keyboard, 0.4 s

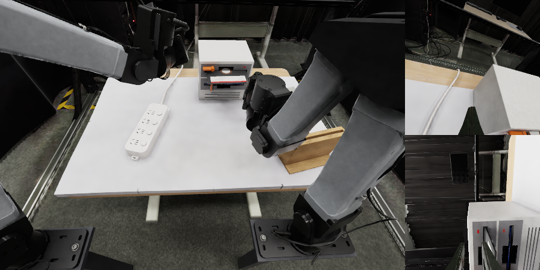R 169 316 474, 17 2 99, -2 100 -1, 22. L -79 271 541, 10 31 94, 93 -36 2, 0. Camera 465, 2 78 63, 100 -2 0

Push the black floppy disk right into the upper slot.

R> d45 r17 w2 i1 L> d33 f5 s18 i4 e2 j3
